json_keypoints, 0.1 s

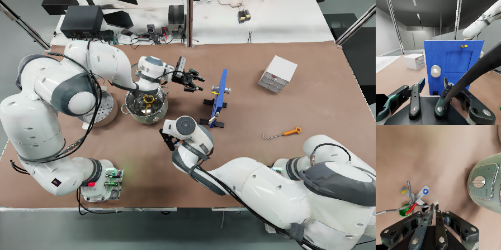R 205 76 99, 21 13 -97, 80 55 24, 6. L 462 -56 205, -20 -94 -28, -98 21 0, 56. Camera -51 22 935, 35 1 -94, 0 -100 -1
{"right": {"points": [180.5, 60.4, 215.4, 194.9, 68.9, 95.9, 215.6, 83.0, 102.1]}, "left": {"points": [486.5, 56.3, 238.3, 425.4, -48.6, 205.1, 499.6, -64.4, 204.9]}}

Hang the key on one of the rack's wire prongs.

{"right": {"points": [174.7, 56.5, 212.8, 190.7, 67.2, 93.9, 206.8, 78.0, 98.7]}, "left": {"points": [486.5, 56.3, 238.3, 425.2, -48.6, 205.1, 499.8, -64.4, 204.9]}}
